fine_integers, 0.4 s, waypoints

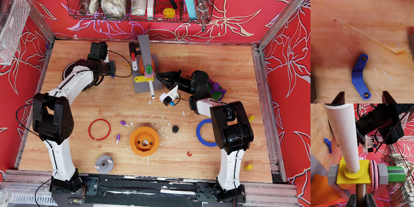R 456 -29 147, 32 95 0, 2 0 100, 13. L 536 221 66, 54 -1 -84, 4 -100 4, 42. Camera 24 -38 890, 38 2 -93, 5 -100 -1
45567,-2883,14658,3552,20542,20563,1333,53598,22107,6587,29877,827,8680,4244

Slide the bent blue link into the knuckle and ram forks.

45569,-2883,14659,3537,20535,20567,946,53314,22709,4972,30515,1427,8133,4270
